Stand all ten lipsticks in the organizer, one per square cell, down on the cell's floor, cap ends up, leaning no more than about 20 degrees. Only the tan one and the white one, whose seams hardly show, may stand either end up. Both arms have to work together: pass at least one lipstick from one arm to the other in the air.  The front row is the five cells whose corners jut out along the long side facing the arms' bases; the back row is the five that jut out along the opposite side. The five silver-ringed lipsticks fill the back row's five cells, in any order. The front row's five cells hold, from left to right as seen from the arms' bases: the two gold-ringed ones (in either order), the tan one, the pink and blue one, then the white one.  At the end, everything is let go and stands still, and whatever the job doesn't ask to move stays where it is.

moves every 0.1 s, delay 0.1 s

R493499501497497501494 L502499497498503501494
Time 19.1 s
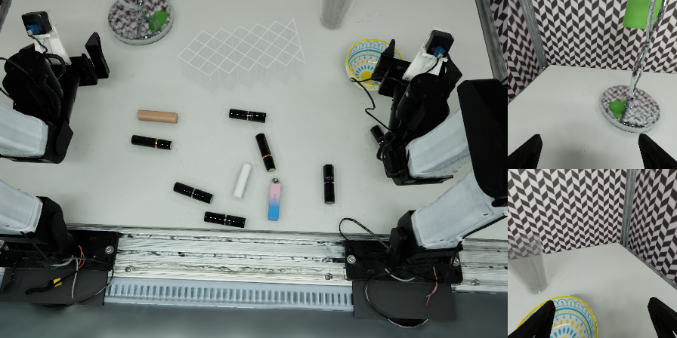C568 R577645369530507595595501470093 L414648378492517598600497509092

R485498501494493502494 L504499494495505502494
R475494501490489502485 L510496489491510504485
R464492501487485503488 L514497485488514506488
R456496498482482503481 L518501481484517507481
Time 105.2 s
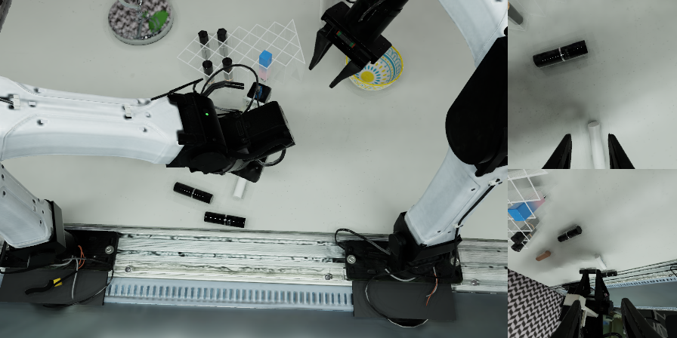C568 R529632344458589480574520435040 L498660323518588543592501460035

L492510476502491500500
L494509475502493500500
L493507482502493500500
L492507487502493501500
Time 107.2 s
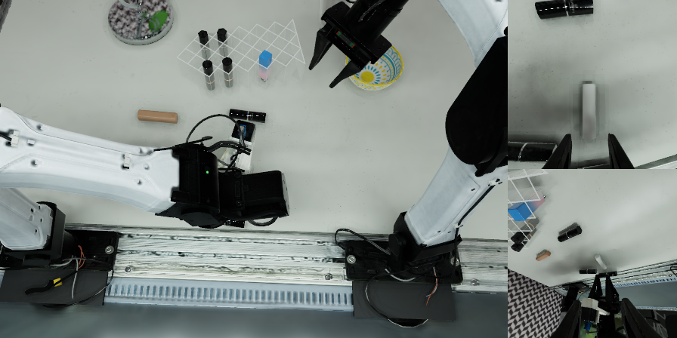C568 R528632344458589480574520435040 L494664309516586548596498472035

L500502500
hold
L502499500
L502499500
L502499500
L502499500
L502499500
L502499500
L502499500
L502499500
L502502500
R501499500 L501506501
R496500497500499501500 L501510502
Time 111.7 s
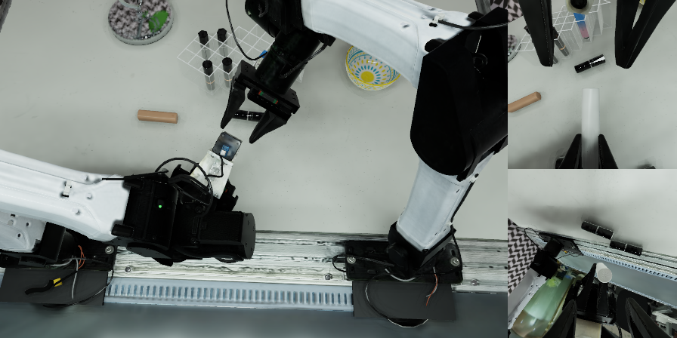C568 R494639321448570450586543472049 L486651312522559578588523458016

R493506497 L501488501505500498490
R493505498 L502489500504500498490
R492505497 L501490500504500498490
R493504498 L502491500503500498490
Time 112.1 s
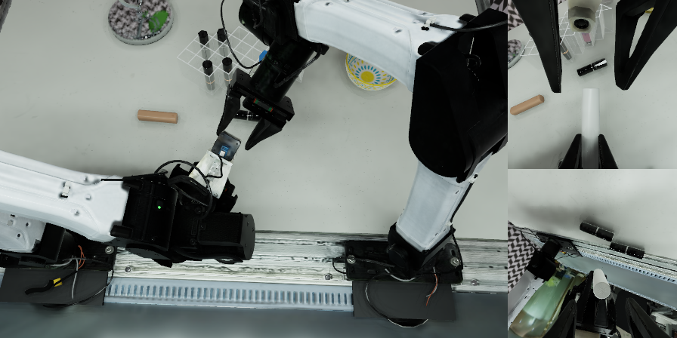C568 R492642320449570450586543472049 L486649312522557579588524458016

R493503498 L501492500
R494503498 L501494500
R495502498 L502495500
R496500499 L502497500
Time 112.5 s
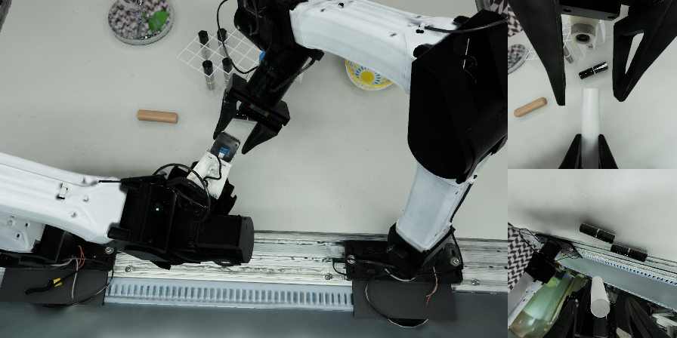C568 R491644319449570450586543472049 L486648312523554581588525459016

R497498500 L502499500
R498498500
R498498500
R499498499
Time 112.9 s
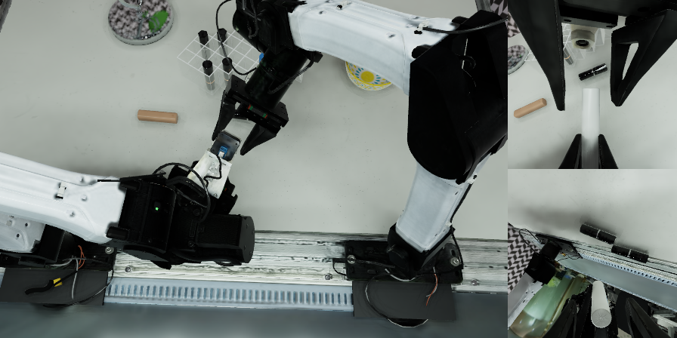C568 R490644319448569450585544472049 L486647312523554581588524459016

R499497500
R500497499
R500497500
R500497500
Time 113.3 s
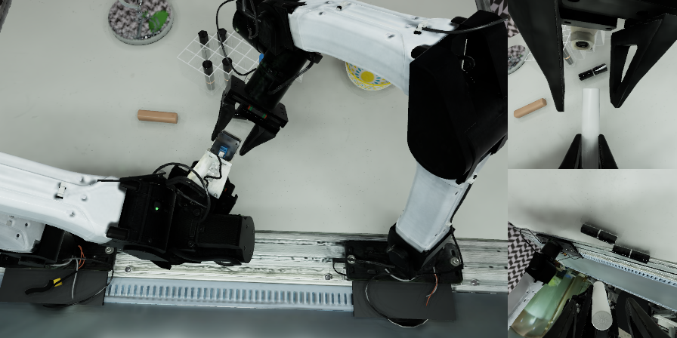C568 R490644319447569450585544472049 L486647312523554581588524459016

R500497500
R500498500
hold
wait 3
R500500500500500500460
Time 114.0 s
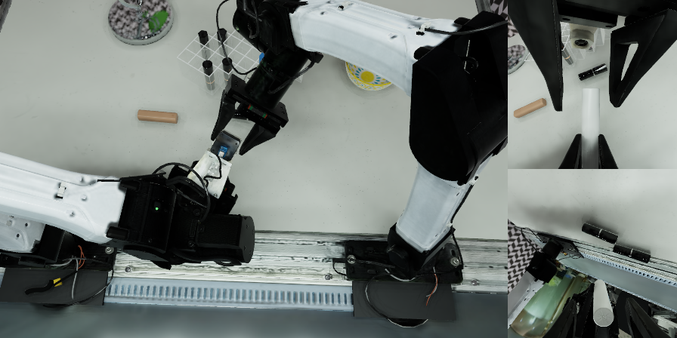C568 R490643319447569451585545472049 L486647312523554581588524459016

R500499500500500501460
R500499500500500501478
R499499500500500501493
R499499500500500501493 L501500499500501500521
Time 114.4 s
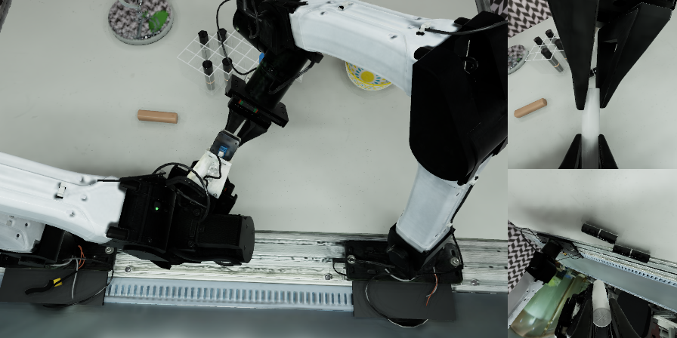C568 R490644319447569451585545472016 L486647312523554581588524459016

R499499500500500501493 L501500499500501500521
L501501499500501500516
L500501500
hold
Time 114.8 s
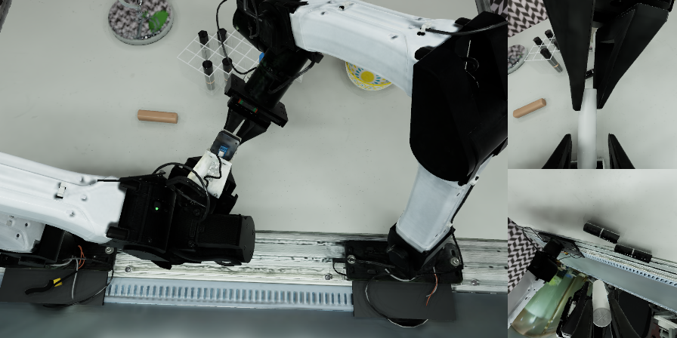C568 R490643319446569451584546472016 L486647312523554581588523459035

hold
R501501501 L497498495
R501500501 L495495491500500501500
R504500505502500498490 L494493486498502502500
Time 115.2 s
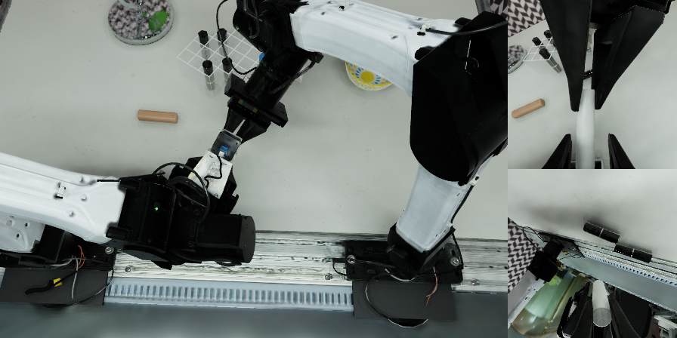C568 R490643319446568451584546472016 L487647311524554581588523458035

R506500509504500498490 L492491484498503502500
R508500516507499496490 L490495488496507504500
R510499521510499494490 L488500492495510506500
R513497529514498493490 L487507497494515509500
